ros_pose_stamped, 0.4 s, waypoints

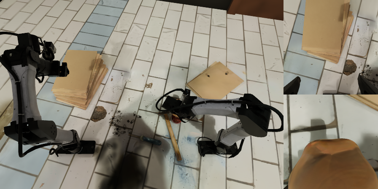R 209 -192 70, 51 -17 -84, -33 -94 -1, 70. L 278 425 317, 46 0 -89, 1 -100 1, 92. Camera -199 27 932, 50 0 -86, 0 -100 0
right_pose: {position: {x: 0.2091, y: -0.1916, z: 0.0700}, orientation: {x: 0.946, y: -0.163, z: 0.278, w: 0.041}}
right_gripper: {position: 0.0698}
left_pose: {position: {x: 0.2784, y: 0.4253, z: 0.3168}, orientation: {x: 0.972, y: 0.006, z: 0.235, w: 0.002}}
left_gripper: {position: 0.0918}

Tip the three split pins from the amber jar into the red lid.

right_pose: {position: {x: 0.2038, y: -0.1997, z: 0.0658}, orientation: {x: 0.927, y: -0.164, z: 0.331, w: 0.068}}
right_gripper: {position: 0.0652}
left_pose: {position: {x: 0.2785, y: 0.4253, z: 0.3170}, orientation: {x: 0.972, y: 0.006, z: 0.236, w: 0.002}}
